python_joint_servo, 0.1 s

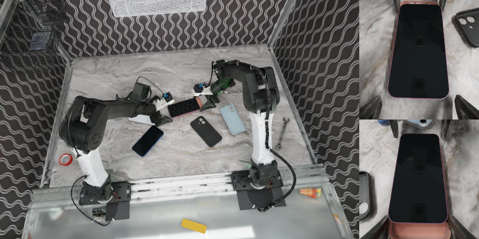R joints 10 133 95 -58 -48 -98, 381 -115 15, -20 72 -66, 97 26 -1, 75. L joints -26 110 56 -2 34 38, 339 40 17, 17 -69 -70, -96 -27 3, 90. Camera -127 4 848, 46 -2 -89, -8 -100 -2
right.servo_j([0.169, 2.318, 1.649, -1.019, -0.841, -1.718])
right.gripper.move(0.075)
left.servo_j([-0.450, 1.920, 0.976, -0.044, 0.587, 0.659])
left.gripper.move(0.090)

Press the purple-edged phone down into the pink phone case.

right.gripper.move(0.035)
left.servo_j([-0.450, 1.928, 0.972, 0.044, 0.656, 0.625])
left.gripper.move(0.091)
